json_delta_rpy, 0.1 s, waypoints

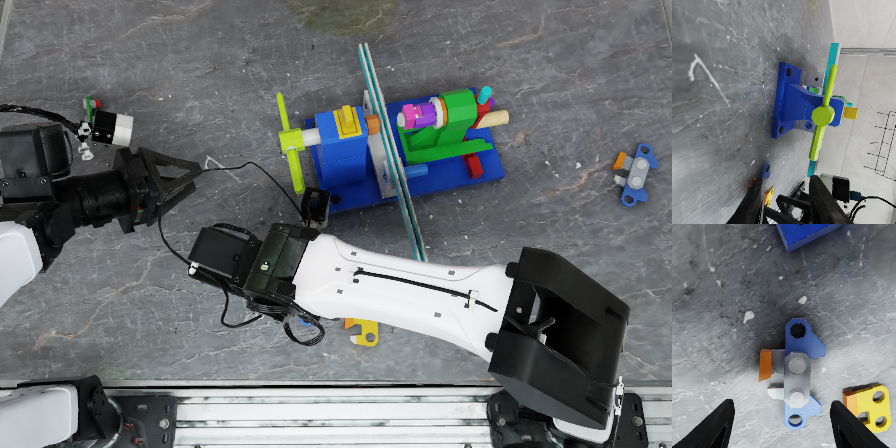R 178 40 56, 25 -5 -97, -22 -98 0, 69. L 300 188 117, 41 -78 -47, 22 -42 88, 33. Camera 3 6 815, 32 -1 -95, -1 -100 1

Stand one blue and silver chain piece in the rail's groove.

{"right": {"position": {"x": 5.4, "y": -1.5, "z": -11.7}, "rotation": {"roll": 0.0, "pitch": 0.0, "yaw": 0.3}}, "left": {"position": {"x": -0.5, "y": -0.2, "z": -0.3}, "rotation": {"roll": 0.0, "pitch": 0.1, "yaw": -0.2}, "grip": 0.36}}
